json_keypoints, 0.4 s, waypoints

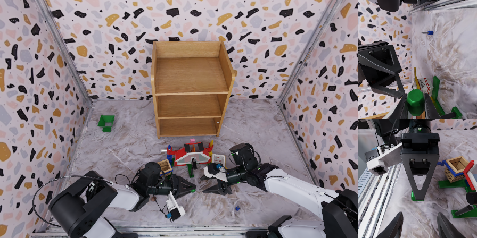R 176 -49 128, -7 86 -50, 100 6 -5, 45. L 170 1 106, 4 -96 -26, -6 26 -96, 20. Camera -127 69 883, 64 -3 -77, -2 -100 2
{"right": {"points": [184.9, -153.3, 187.7, 143.3, -51.4, 129.6, 208.6, -47.5, 126.6]}, "left": {"points": [165.0, 116.5, 137.0, 169.3, 5.8, 86.7, 171.5, -4.4, 125.0]}}

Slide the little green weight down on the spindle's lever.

{"right": {"points": [183.0, -139.7, 181.0, 147.5, -33.0, 128.1, 212.0, -31.7, 126.8]}, "left": {"points": [165.0, 116.5, 137.0, 169.7, 4.1, 93.1, 171.2, -2.7, 118.6]}}
